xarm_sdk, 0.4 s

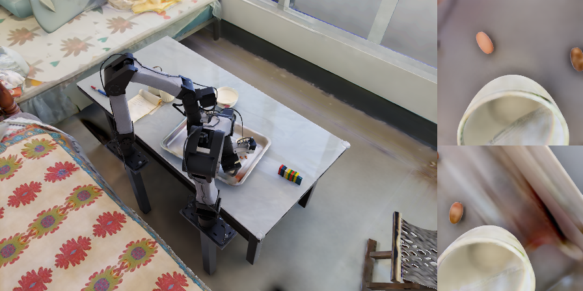R 214 -145 60, 13 -12 -98, -51 -86 4, 88. L 250 57 58, 10 -11 -99, -71 -70 1, 88. Camera -387 -638 1106, 47 43 -77, 68 -74 0
right.set_servo_cartesian([213.5, -145.4, 59.9, 177.7, -10.2, -30.4])
right.set_gripper_position(809)
left.set_servo_cartesian([250.0, 57.0, 58.3, 179.5, -8.4, -45.2])
left.set_gripper_position(809)

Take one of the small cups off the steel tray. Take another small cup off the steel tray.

right.set_servo_cartesian([229.5, -142.8, 40.3, 179.8, -11.4, -30.0])
right.set_gripper_position(808)
left.set_servo_cartesian([261.6, 47.2, 42.1, 180.1, -11.4, -44.9])
left.set_gripper_position(804)
